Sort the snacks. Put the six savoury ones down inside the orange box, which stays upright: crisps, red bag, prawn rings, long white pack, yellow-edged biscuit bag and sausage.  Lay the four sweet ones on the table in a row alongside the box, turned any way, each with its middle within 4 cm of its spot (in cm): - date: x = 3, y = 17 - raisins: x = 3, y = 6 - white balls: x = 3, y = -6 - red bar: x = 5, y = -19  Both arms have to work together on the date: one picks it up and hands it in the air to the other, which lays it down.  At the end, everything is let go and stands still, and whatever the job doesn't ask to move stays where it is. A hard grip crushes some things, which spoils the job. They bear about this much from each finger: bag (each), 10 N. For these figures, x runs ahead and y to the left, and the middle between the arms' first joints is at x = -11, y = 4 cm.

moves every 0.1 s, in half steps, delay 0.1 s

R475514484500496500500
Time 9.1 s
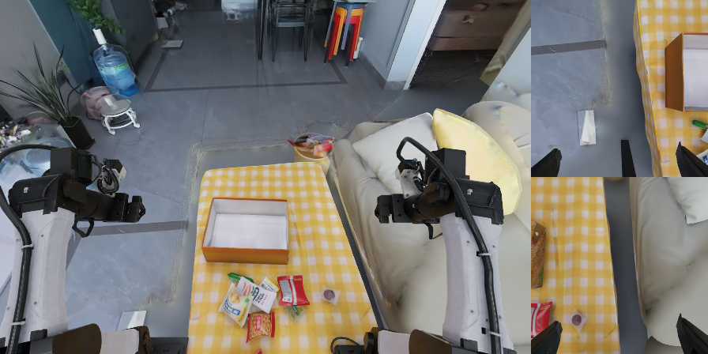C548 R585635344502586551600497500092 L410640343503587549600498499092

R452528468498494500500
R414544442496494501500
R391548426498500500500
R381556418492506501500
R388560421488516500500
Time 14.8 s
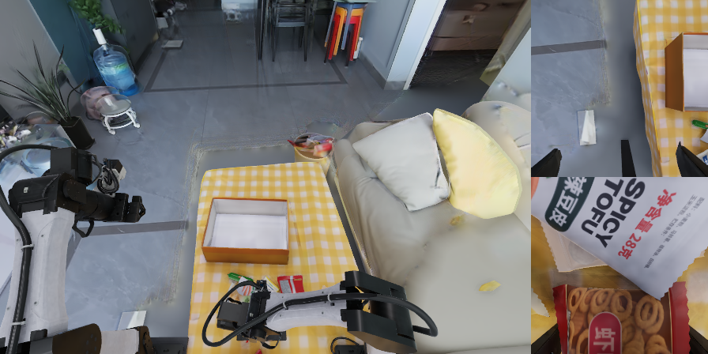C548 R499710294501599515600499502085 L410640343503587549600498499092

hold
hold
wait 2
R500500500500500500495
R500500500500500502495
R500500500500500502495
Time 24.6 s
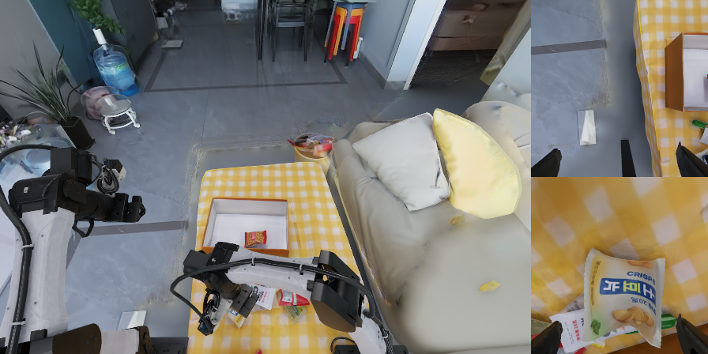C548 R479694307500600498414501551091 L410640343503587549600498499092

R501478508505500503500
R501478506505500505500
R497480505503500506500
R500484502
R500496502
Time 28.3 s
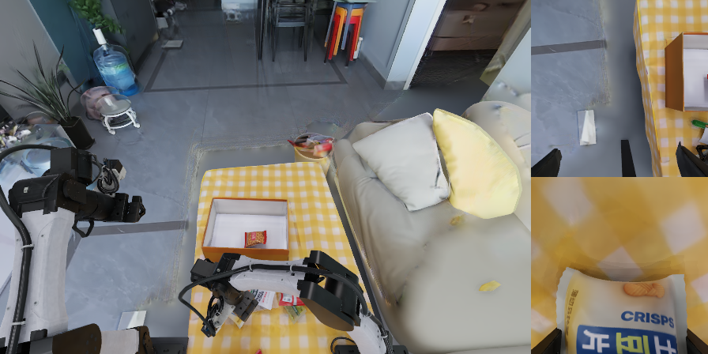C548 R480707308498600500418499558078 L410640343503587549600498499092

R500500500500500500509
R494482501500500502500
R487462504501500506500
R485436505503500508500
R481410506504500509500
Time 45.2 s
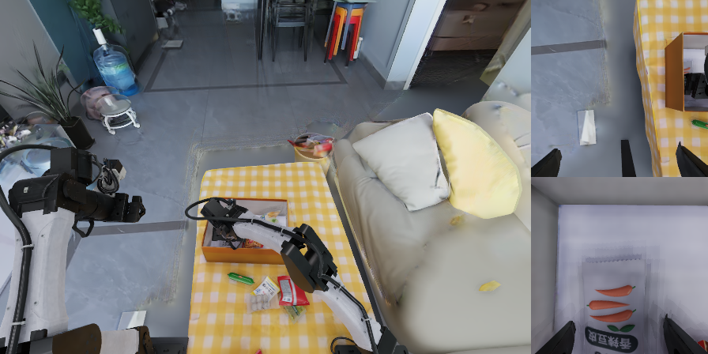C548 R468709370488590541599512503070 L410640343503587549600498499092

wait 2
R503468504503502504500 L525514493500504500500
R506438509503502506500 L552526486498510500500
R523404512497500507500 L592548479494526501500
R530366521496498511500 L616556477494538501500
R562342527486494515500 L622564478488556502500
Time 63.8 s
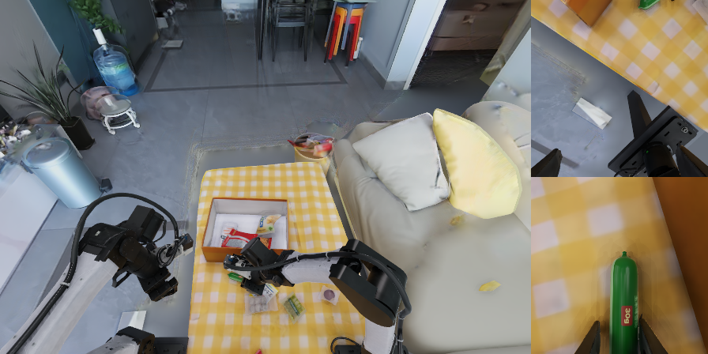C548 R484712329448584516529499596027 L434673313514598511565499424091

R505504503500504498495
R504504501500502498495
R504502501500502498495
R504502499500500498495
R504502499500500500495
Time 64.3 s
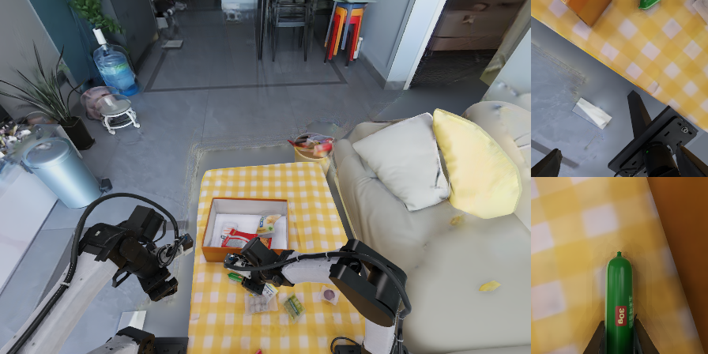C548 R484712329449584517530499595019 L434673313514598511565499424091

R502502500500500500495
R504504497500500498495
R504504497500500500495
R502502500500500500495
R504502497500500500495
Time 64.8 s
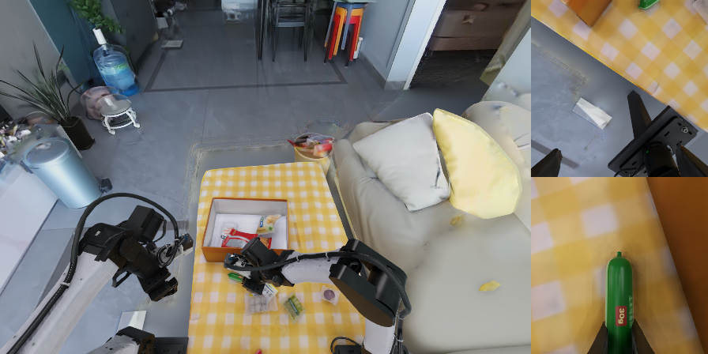C548 R484712329449584517531499595016 L434673313514598511565499424091

R496482503500500502508
R491460506503500506500
R489432508503500506500
R489406508505500507500
R489404508505500507500
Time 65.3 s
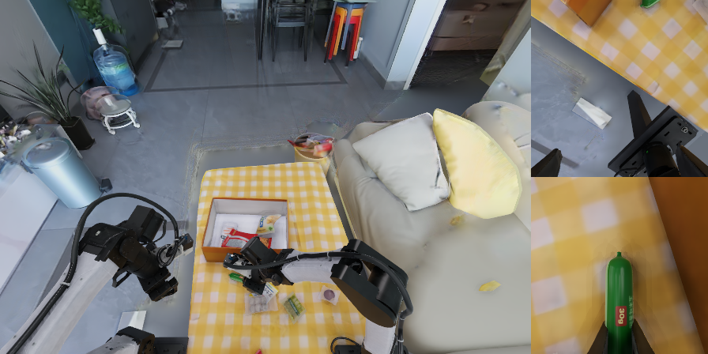C548 R486710328452587516531500595016 L434673313514598511565499424091

R491414506505500507500
R491438506503498508500
R491454506503498508500
R487458506506498509500
R485460507506498511500
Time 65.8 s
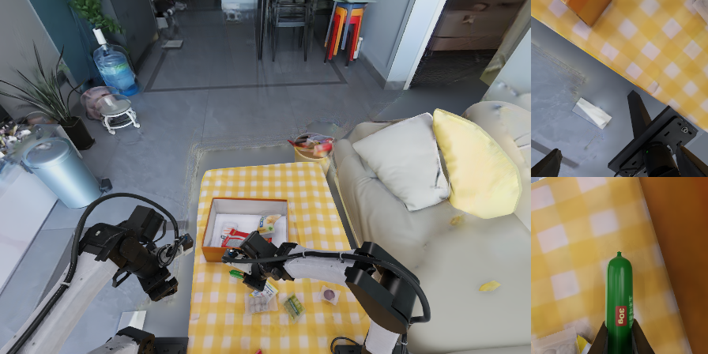C548 R486704328453587515531500595016 L434673313514598511565499424091

R487460506506498511500
R487460506506498509500
R487464506506498509500
R491476504503500506500
R498492500
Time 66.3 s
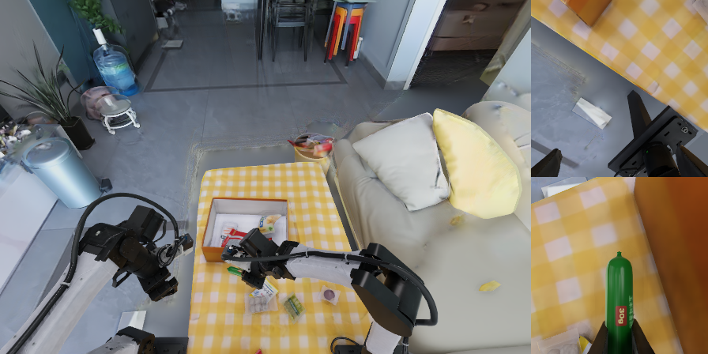C548 R485699329450585518531498595016 L434673313514598511565499424091

R500498498
hold
hold
R494464509503498506500
R491430518506498509500
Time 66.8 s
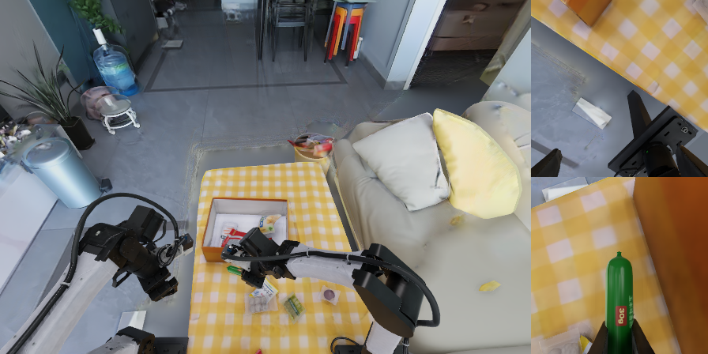C548 R485698329450585517531499595016 L434673313514598511565499424091

R488390535510490512500
R488370545512482512500
R493386585518482507500
R494410611521482502500
R496472637522486496500
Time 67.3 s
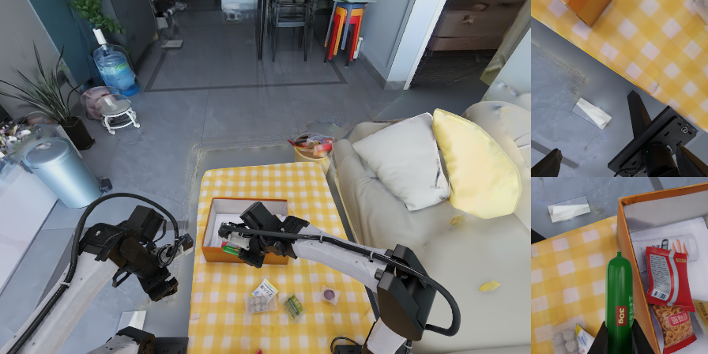C548 R483671342444579523526491596016 L434673313514598511565499424091

R496536647520490488500
R501594642515494483500
R501608640515496483500
R504618633516498485500
R505628627516500487500
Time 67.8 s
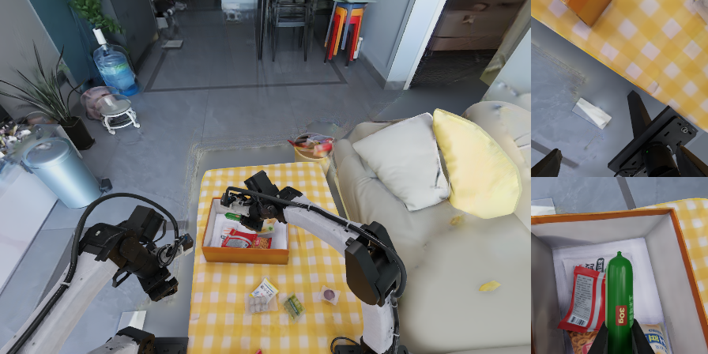C548 R481680371446577533524477594016 L434673313514598511565499424091

R510644590510500486500
R513654559503500485500
R511636526499500486500
R513622506496500489500
R518606497494500489500
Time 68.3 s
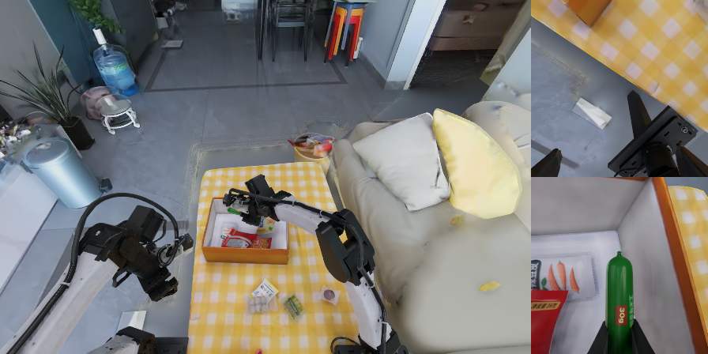C548 R479697384447575539523468592016 L434673313514598511565499424091

R519594492492500489500
R519580492492502489518
R519570492492502489518
R519566492492502489510
R521566492490502490500
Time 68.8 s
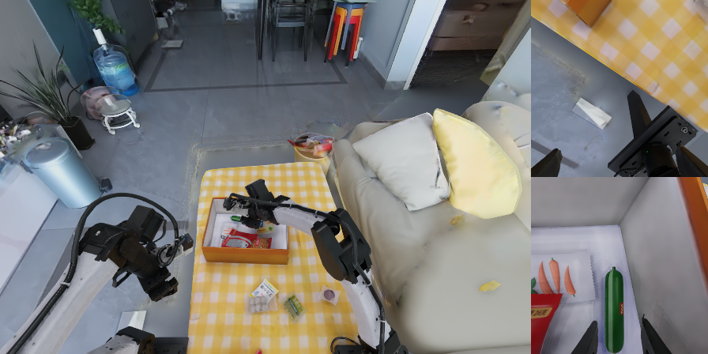C548 R479701385447575539522467592033 L434673313514598511565499424091

R521566492490502490500
R519566492490502490500
R519558492492502491500
R515538495495502493500
R509512503
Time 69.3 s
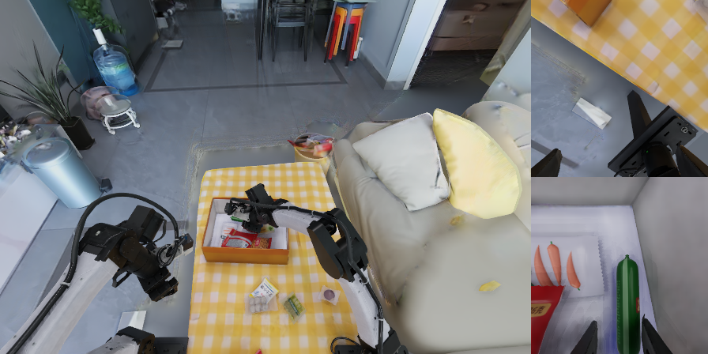C548 R481709383450579537521470593033 L434673313514598511565499424091

R505502503
hold
hold
hold
hold
hold
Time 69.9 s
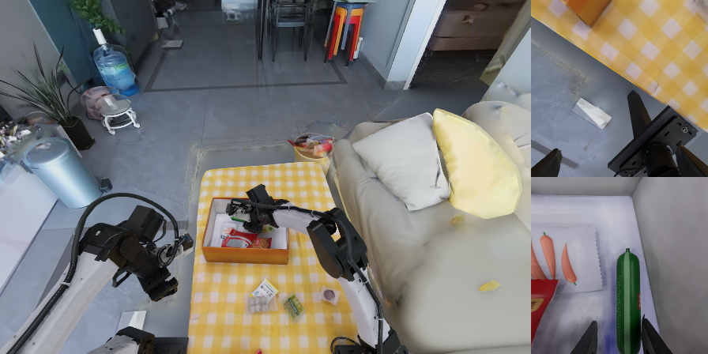C548 R482709384451579537522470593033 L434673313514598511565499424091

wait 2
R496496501
R506474499503500504500
R516450497
R526412487505496503500
R531370480507490503500
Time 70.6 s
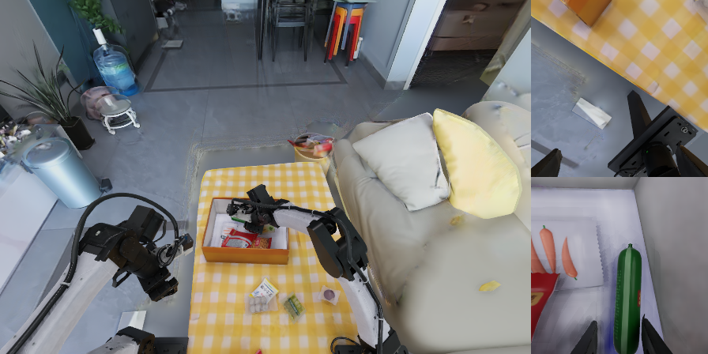C548 R485709382454582534521473594033 L434673313514598511565499424091

R526330455506472501540
R522312433502456498540
R511316413501440494523
R506328401503432491505
R512370378503426485500
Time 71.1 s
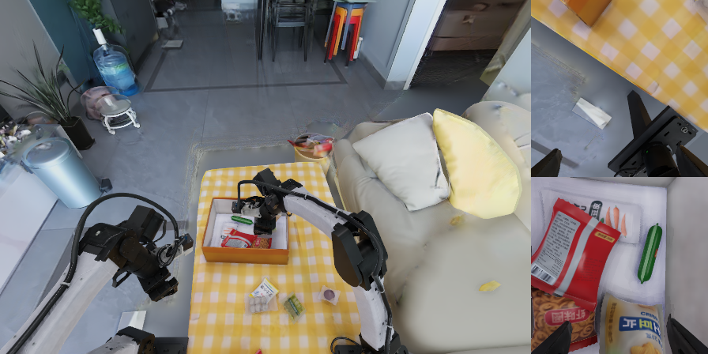C548 R495685367462591513496484599077 L434673313514598511565499424091

R515404361505422481500
R517444347510422478500
R521466348516426477500
R537510355517432470500
R548546363518438464500
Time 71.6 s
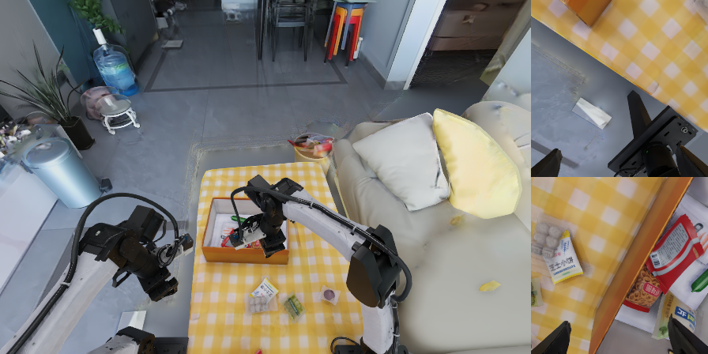C548 R499678336478598496448492585077 L434673313514598511565499424091

R548590404512452463500
R542614440510464464500
R525582481511480480500
R515550505510490490500
R505518507508494499500
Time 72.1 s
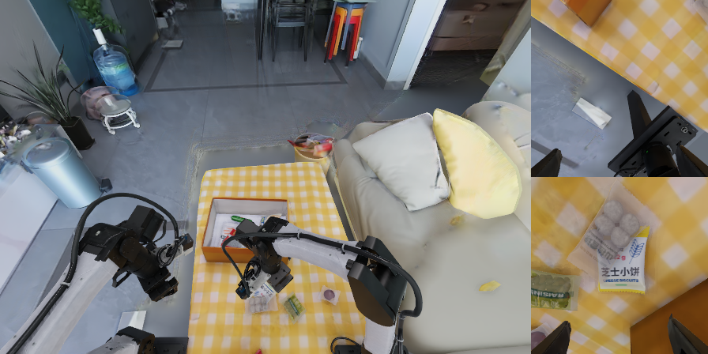C548 R505696324499600498430501571077 L434673313514598511565499424091

R504506501504496501500
R505504495
R503504495
R503502495
R503502493
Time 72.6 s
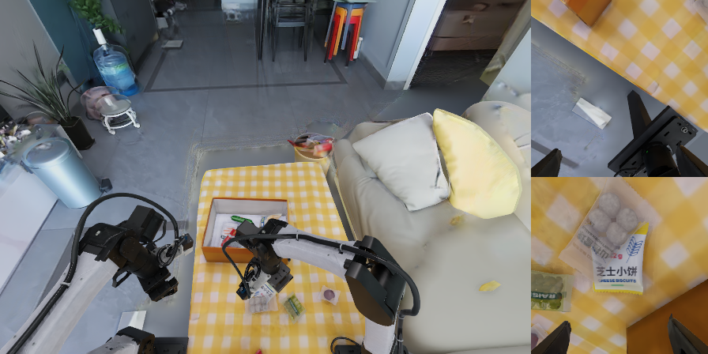C548 R505697324499600499429500570077 L434673313514598511565499424091

R503498495
R500496498
R498492500
R498492500
R498492500
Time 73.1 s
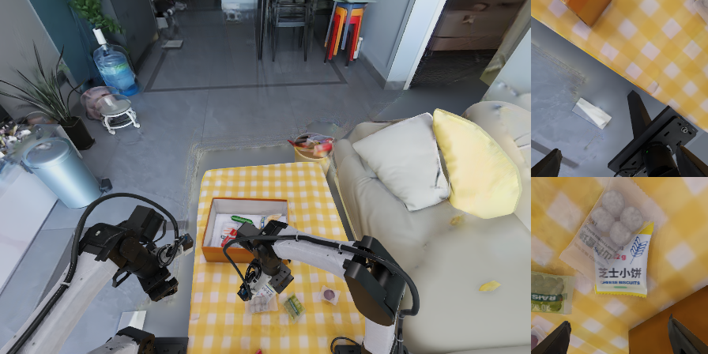C548 R506697324499600499429500570077 L434673313514598511565499424091

R498492500
R500494498
hold
hold
hold
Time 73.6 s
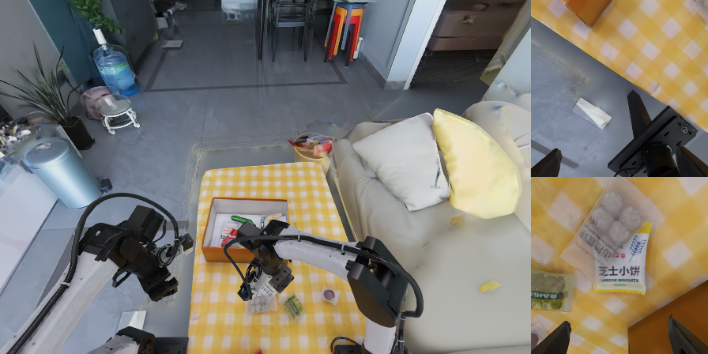C548 R506696324498600500429499570077 L434673313514598511565499424091

hold
R505526495499500496500
R510550490497498492500
R512570490494498491500
R509582494495500493500
R509580494495500493500
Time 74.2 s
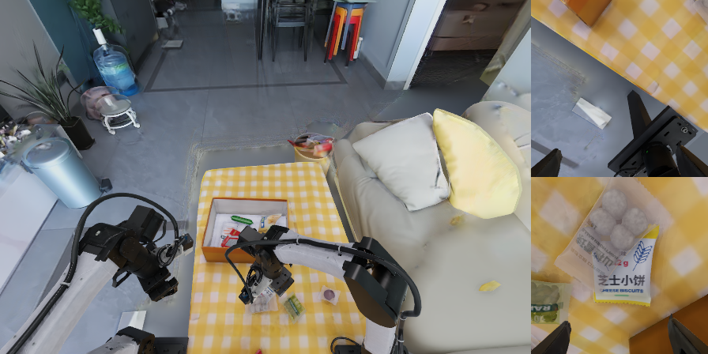C548 R505703324497600501428497570077 L434673313514598511565499424091

R513572492494500491500
R504548497497500494500
R495532505500500498500
R496524503498500498495
R504522497497500494495
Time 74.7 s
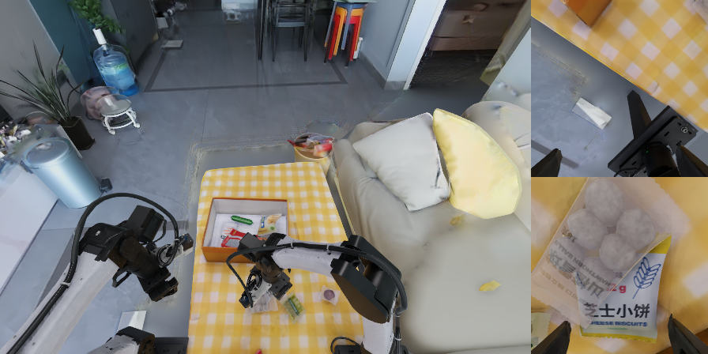C548 R505710324496600502428496569075 L434673313514598511565499424091

R507522495495500493500
R508522497495500493500
R507522495495500493500
R507522495495500493500
R506518497497500494500
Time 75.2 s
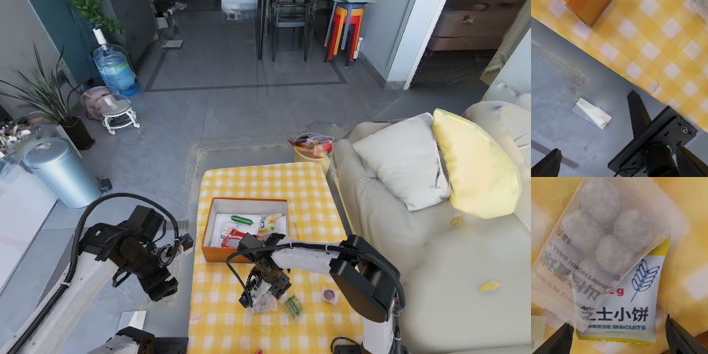C548 R505711324498600501428498569073 L434673313514598511565499424091

R502508500
hold
hold
hold
R498500500500500500495
R498500500500500500495
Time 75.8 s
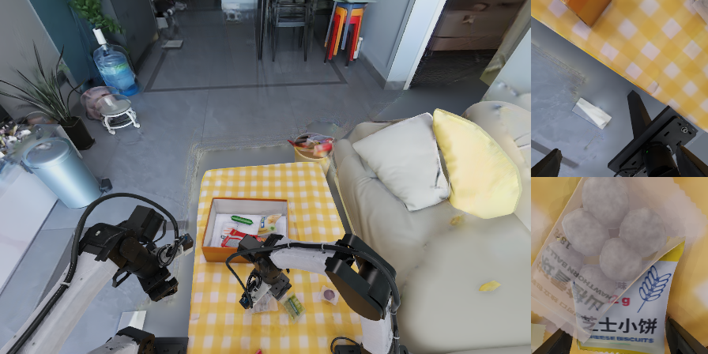C548 R505713324499600500428499569071 L434673313514598511565499424091

R498500500500500500495
R498500500500500500495
R498500500500500500495
R498500500500500500495
R498500500500500502495
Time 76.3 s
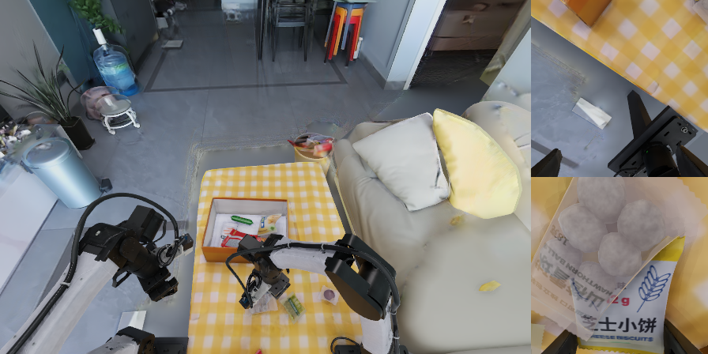C548 R505713324499600500428499569062 L434673313514598511565499424091

R498500500500500502495
hold
hold
hold
R501494492506498499500
R501488484512498498500
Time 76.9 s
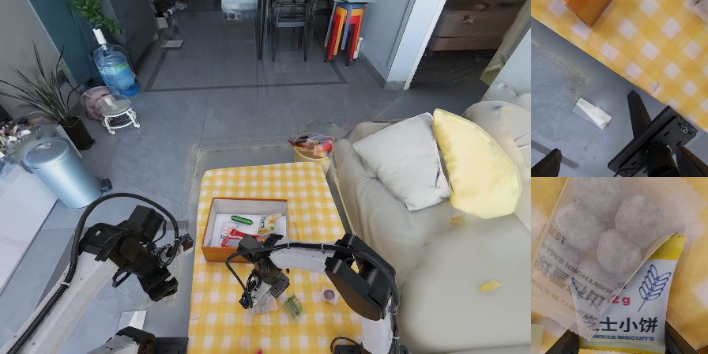C548 R505713324499600501428499569060 L434673313514598511565499424091

R501474482530500495500
R503460483545502492500
R504448497561506489500
R503436518574508491500
R508440557562514497500
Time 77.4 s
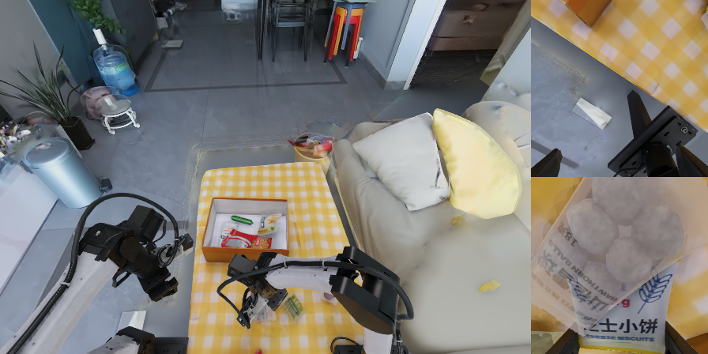C548 R504709317506597525423489562060 L434673313514598511565499424091

R516446589545518502500
R519440596529518505500
R516428589522512508500
R504422554513502506500
R503422526509498503500
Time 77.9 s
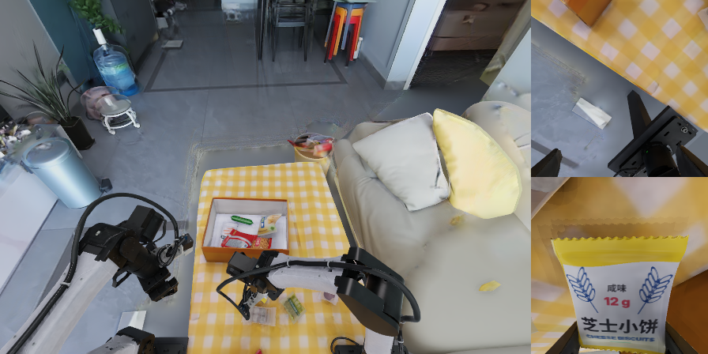C548 R506703329510591540427480565059 L434673313514598511565499424091

R498438513507498503500
R493454516509500506500
R493462516510500508500
R495464515508500509500
R495464515508500509500
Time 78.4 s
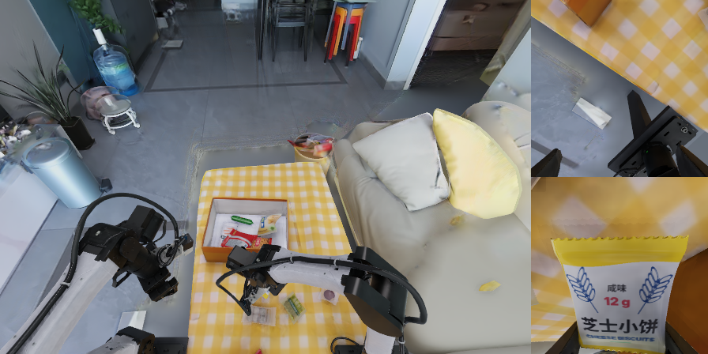C548 R507700329511591539425482564059 L434673313514598511565499424091

R494466513508502509500
R494470513507502507500
R498480511505502505500
R503492506
R505498503
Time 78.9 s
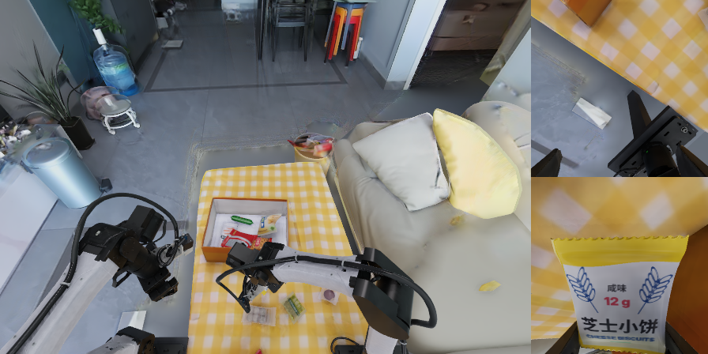C548 R506695331508590543426476563059 L434673313514598511565499424091

hold
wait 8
R496480503498504502495
R490456510499508504509
R474416525493526518500
R458390538485544529500
